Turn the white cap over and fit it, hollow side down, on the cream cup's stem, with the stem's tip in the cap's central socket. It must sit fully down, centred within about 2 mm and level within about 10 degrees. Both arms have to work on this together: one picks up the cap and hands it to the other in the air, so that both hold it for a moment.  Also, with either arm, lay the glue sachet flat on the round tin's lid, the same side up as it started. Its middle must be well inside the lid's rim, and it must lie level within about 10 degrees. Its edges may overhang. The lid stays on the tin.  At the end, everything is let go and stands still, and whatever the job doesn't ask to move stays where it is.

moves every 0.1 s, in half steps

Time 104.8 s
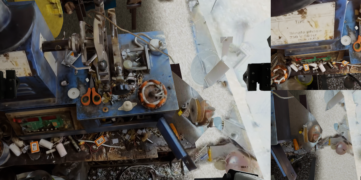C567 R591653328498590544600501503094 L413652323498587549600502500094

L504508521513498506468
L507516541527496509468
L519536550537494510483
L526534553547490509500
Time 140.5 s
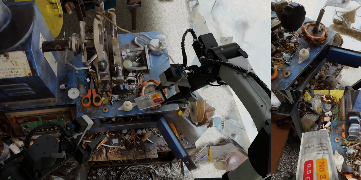C567 R522675323417550476474503596047 L475685300567543560569494428057

R531520562493510511500 L470506537492474503500
R536522574492514513500 L465506542492470503500
R532520560493512511500 L472504535494476503500
R528526559493510511500 L472502533494476503500
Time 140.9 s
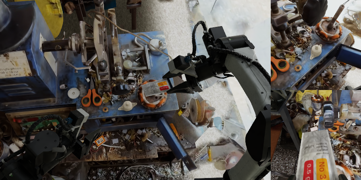C567 R528676333414548483481501598047 L470687304558547566577493437057

R525530563493510511500 L472504535492474503500
R532538576492514513500 L465508542489470505500
R529538562493512511500 L472506535491474505500
R527542563494510513500 L470506535492474503495
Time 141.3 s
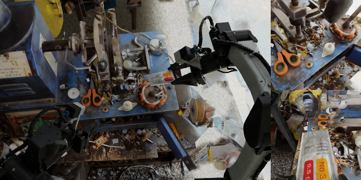C567 R532679341413547487487503599047 L467690308549551570584492446057

R524544571498510514500 L468504535494474503495
R531552586500512514500 L463506542492470503493
R526548569500510514500 L470502535494476503493
R526548571502510514500 L472502535494474503493
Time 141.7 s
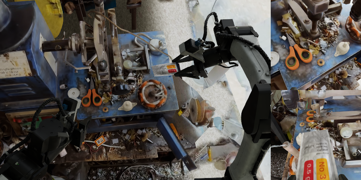C567 R537684352411545492493503600047 L462693313538557573591492459047

R526550573504512515500 L470502537496474504493
R533556584504514517500 L463504544494470503493
R530552570502512514500 L469498539498474502493
R530554572500512514500 L469498539498474500493
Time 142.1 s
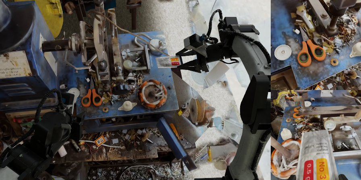C567 R541689361410543498497499600047 L457696317528562574595494469038

R530554574500512516500 L469498541498472500493
R535562582500514516500 L464498548498468502493
R531558566498512516500 L473494543500474500493
R533562564496514514500 L471494545500474500493
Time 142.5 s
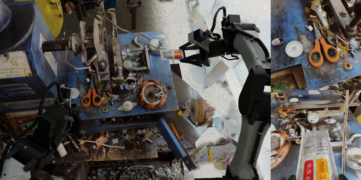C567 R545694371408540504503496600047 L453699321517566573598495481028

R535562566496514514500 L466496549500472500493
R540568577496514514500 L462500554500468502493
R536564560494512513500 L473496543502476500493
R536568556492512513500 L470500549502474500494
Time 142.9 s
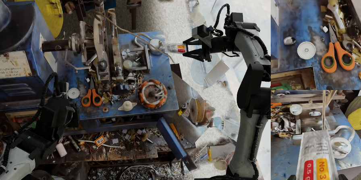C567 R550700381408538510509495599047 L448702325507569572600497494017

R538570557490514515500 L467504559500470500500
R538570561492514513500 L465508562500468500500
R537574548489514513500 L468516571500470498500
R534570538485512512500 L469520579504472496500
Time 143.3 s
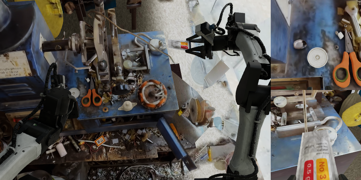C567 R555707389408537515515497599047 L443706333496572569600498508014

R529562531487510513500 L473520579505476494500
R520550520489506511500 L480528568504484496500
R513544508489504511500 L486528557504490496500
R510538503491502511500 L489530547504494498500
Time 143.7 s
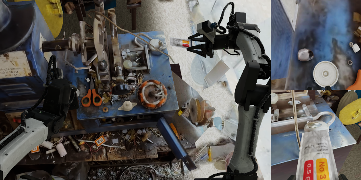C567 R557709392409537517518498598047 L440713341490574567599498517014

R508538499491502511500 L492520537504496498500
R508542497489502511500 L495516528502498498500
R509544495489502511500 L496516520500500500500
R509540495489502509500 L494522513498500502500
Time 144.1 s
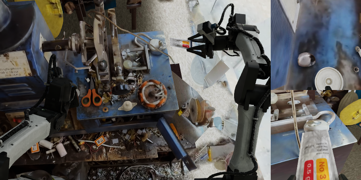C567 R557712392408535517518501598047 L439716343489573567598498518014

R506526497493502505500 L495524509496500502500
R500508498 L493524505494500501500
L492526503494500501500
L492526503494500503500
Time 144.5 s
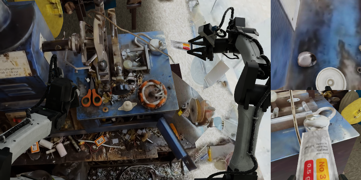C567 R558714392407533517519505598047 L439717343489574566598498519014

L492526503494500503500
R498496502 L494522501494500501500
R498494502 L494518501
R498494500 L494514503
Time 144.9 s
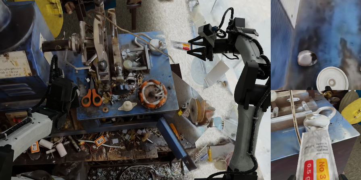C567 R558715392407533517519505598047 L439719343488575565598499519014

R500494500 L494514503
R500496500 L494514503
R500494500 L494514503
R500494500 L496512502
R500494500 L500506502
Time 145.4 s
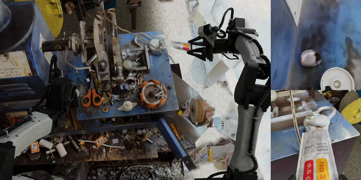C567 R558715392407533517519505598047 L437721343487576564598500520014

R500494500 L504502502
R500494500 L504500502
R502494502
R502492502
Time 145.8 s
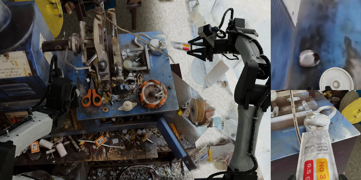C567 R558715392407533517519505598047 L438721343488576564598500519014

R502492502
R500492502
R500492502
R500492502
R502494502
R502494502
R500494502
R500494502
R500494502
R502494502
R502494502
hold
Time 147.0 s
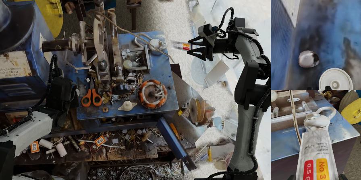C567 R558714392407533517519504598047 L438721343488576564598499519014

hold
hold
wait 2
R481500508489500495500 L522494521513508493500
R462498518479500490500 L542488541526514487500
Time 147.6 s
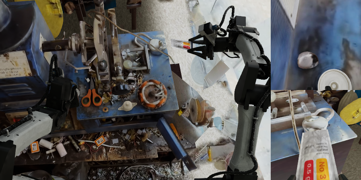C567 R558713393407533517519503598047 L438720344489576564598499519014

R440498530483502492500 L551484546530518483500
R416522529482500496500 L552484540530520483500
R410556528480502500500 L547486529528520485500
R434554531488504499500 L539494514521516488500
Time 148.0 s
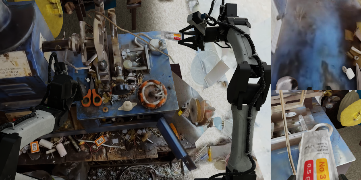C567 R546705398408537516518503598047 L444717353499565576599488511014

R447560524488504501500 L538502506517518490500
R454568515486504502500 L538504504515518492500
R455574509484504502500 L538506502515518494500
R464576502484502502500 L531506495511514495500
